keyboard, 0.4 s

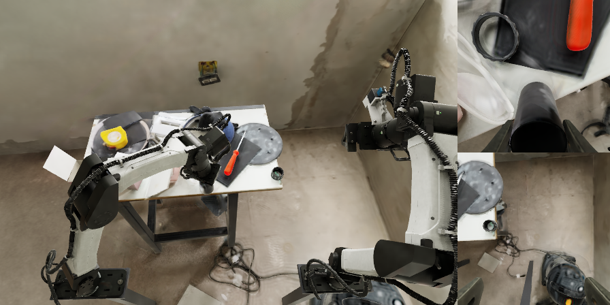R 360 554 419, -3 88 48, 100 1 4, 94. L -68 785 434, 8 98 19, 92 0 -39, 47. Camera 863, 1 83 56, 100 -1 0

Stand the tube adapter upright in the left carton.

L> d1 r6 x9
